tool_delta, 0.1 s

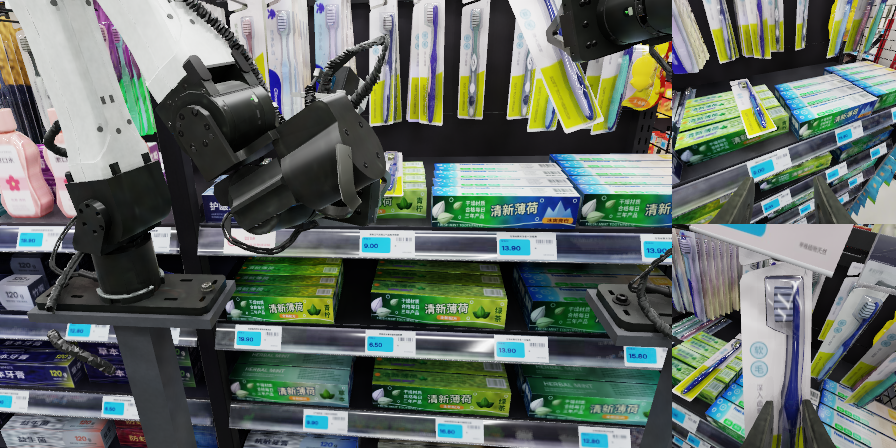R 255 23 572, -18 19 97, 95 -21 22, 20. L 27 167 517, 52 19 83, 85 1 -53, 42. Camera 281, -2 40 92, 100 5 0

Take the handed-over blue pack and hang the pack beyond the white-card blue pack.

R498497524497503505488 L500500500500500500501
